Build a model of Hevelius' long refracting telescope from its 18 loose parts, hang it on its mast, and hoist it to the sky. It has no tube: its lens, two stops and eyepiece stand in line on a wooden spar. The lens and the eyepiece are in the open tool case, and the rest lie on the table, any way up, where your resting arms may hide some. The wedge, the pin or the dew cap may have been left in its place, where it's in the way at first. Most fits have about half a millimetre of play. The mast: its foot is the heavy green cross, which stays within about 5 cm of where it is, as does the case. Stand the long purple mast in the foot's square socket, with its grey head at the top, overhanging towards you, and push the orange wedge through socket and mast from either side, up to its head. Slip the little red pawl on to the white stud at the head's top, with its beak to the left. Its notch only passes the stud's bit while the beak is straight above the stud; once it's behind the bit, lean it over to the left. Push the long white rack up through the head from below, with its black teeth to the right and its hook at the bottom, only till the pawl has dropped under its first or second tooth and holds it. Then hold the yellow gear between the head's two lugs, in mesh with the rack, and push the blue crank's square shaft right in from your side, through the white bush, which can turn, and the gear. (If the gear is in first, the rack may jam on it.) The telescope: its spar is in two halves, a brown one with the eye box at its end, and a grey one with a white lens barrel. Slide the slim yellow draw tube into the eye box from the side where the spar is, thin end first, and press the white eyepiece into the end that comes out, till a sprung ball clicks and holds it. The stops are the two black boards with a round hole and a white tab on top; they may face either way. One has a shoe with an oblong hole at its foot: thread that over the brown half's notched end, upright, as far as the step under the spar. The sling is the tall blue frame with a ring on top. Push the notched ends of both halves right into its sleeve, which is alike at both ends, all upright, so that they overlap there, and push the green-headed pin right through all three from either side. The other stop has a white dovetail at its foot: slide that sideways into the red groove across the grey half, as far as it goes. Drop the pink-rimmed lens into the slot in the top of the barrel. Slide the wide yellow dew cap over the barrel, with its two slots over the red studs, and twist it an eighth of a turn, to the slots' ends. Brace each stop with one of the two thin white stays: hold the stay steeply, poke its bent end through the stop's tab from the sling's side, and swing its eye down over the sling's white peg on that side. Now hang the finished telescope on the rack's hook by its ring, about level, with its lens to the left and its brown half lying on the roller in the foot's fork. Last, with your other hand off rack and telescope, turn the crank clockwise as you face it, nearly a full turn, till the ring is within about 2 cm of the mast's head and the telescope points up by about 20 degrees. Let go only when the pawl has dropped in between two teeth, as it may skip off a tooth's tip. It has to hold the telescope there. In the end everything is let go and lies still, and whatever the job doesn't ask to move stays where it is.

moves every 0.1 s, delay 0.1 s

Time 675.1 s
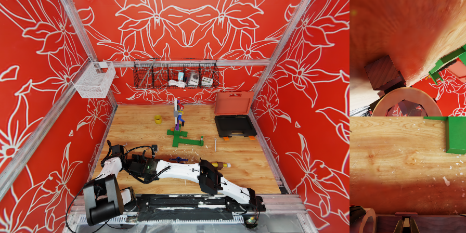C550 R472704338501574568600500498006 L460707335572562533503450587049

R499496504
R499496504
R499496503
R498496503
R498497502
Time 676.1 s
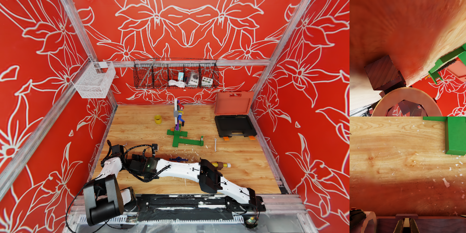C550 R473704340502574568600500497006 L460707335572561532503451587049

R498498498
R498499497 L499501502
R498499497 L499501502
R498499499 L499501502
R498499501 L499500502
R499499504 L499501502
R500499507 L499500502
R500499508 L499500502
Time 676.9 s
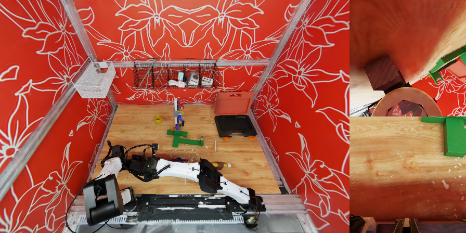C550 R473704340502573568600500496006 L460707335572561532503451587049

R500499509
R500500508
R500500507
R500500507
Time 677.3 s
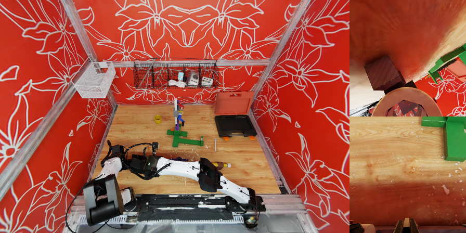C550 R473703343502572569600500496006 L460707335572561533503450587049

R500500506
R500501504
R500501503
R500501503
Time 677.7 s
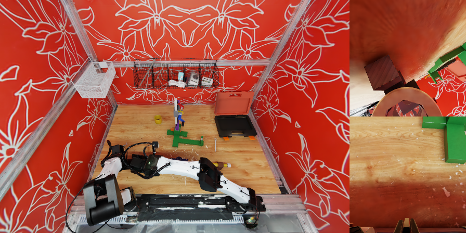C550 R473703343502572569600500497006 L460707335572561533503450586049

R500501503
R500501503
R501500502
R501500502
R502500502
